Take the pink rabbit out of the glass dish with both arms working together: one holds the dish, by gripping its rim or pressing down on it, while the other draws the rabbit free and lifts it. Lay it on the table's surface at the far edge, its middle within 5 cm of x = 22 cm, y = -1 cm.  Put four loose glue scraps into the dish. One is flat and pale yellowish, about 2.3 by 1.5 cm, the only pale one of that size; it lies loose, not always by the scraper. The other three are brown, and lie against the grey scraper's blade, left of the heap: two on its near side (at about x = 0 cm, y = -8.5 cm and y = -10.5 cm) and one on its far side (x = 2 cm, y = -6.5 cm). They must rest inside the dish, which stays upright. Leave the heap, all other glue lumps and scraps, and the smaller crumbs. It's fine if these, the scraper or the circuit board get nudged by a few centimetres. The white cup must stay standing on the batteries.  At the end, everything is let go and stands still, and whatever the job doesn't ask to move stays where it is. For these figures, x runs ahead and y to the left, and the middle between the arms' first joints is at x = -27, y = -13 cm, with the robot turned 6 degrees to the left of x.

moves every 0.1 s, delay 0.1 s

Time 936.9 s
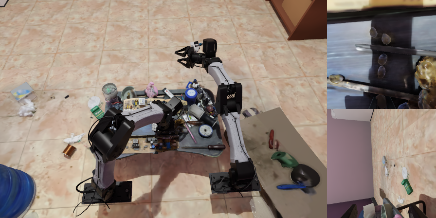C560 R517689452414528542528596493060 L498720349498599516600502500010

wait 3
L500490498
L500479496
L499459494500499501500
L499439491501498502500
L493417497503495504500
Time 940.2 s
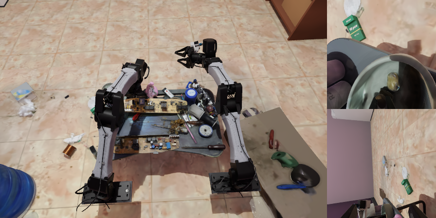C560 R517689452414528542528596493060 L448715399457589516586535537010

L493497502500500503500
L495497502
L497498501
L499498501
hold
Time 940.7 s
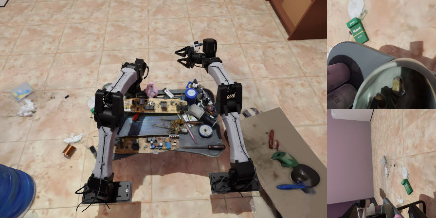C560 R517689452414528542528596493060 L446714400455588516585537537010

hold
hold
hold
hold
hold
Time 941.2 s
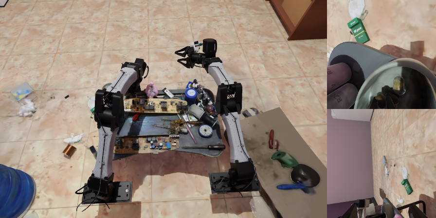C560 R517689452414528542528596493060 L446714399454588516585538537010

hold
hold
L501488500500500500514
L501476500500500500510
L502457498503500500505
L502444495506500499500
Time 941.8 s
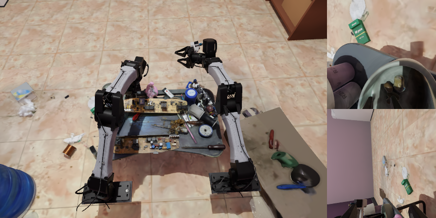C560 R517689452414528542528596493060 L446709401455587518585537537020

L504433483508500499500
L506415478512500499500
L508416475514500499500
L510431472512499499500
L506463477506498499500
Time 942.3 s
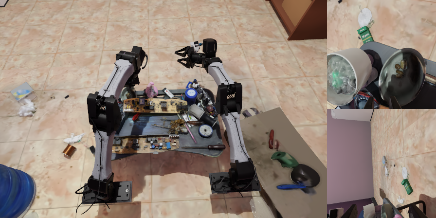C560 R517689452414528542528596493060 L448688396456586526586533539020

L502485485
L499495492
L499495494
L499495495
L499495496
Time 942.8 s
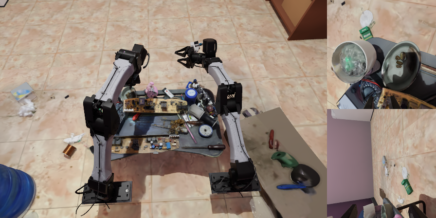C560 R517689452414528542528596493060 L450683392456585527586532540020

L500493497
L500490499503499499500
L500489500503500500500
L499492500
L500497500
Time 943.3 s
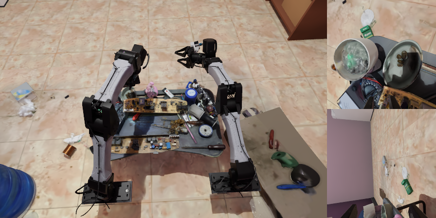C560 R517689452414528542528596493060 L449681391455585528585531542020

hold
hold
hold
hold
hold
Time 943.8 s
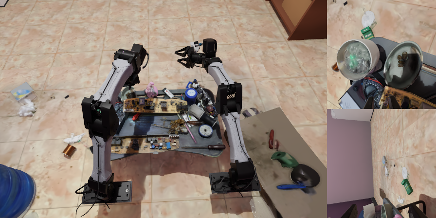C560 R517689452414528542528596493060 L449681391455585528585531542020

hold
hold
hold
hold
hold
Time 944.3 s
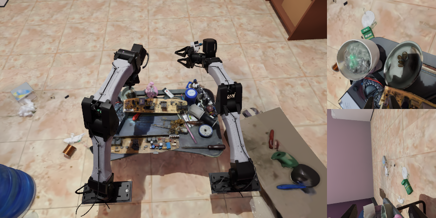C560 R517689452414528542528596493060 L449681391455585528585531542020

hold
hold
hold
hold
hold
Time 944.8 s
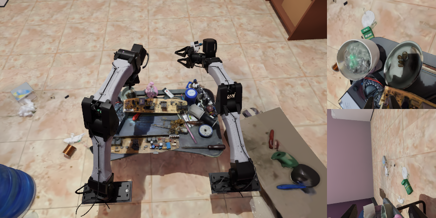C560 R517689452414528542528596493060 L449681391455585528585531542020

done
